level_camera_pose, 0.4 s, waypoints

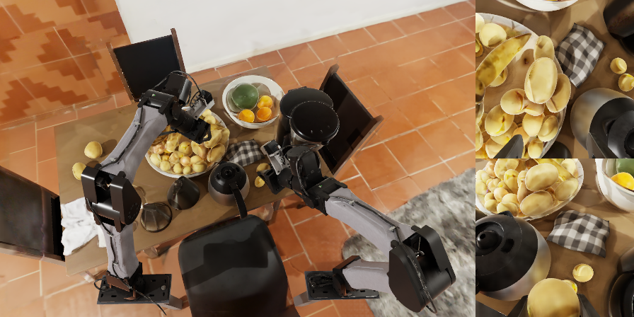R 86 787 422, -56 61 57, 75 8 66, 41. L -116 745 532, 37 89 26, 79 -16 -59, 57. Camera 934, 0 86 51, 100 0 0
R522697355444561557575508566041 L471686383537589526579484441057

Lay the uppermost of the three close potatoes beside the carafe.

R529708354459572556582503556000 L472694387530591528578494437062
